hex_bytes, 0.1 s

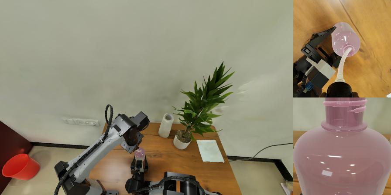R -17 847 269, 0 7 100, 100 -2 0, 63. L -43 651 261, 10 99 7, 58 -11 81, 25. Camera 890, 2 72 69, 100 -3 0

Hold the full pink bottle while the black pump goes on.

80080080080080080055F7F782E84883E80D7FFFFF
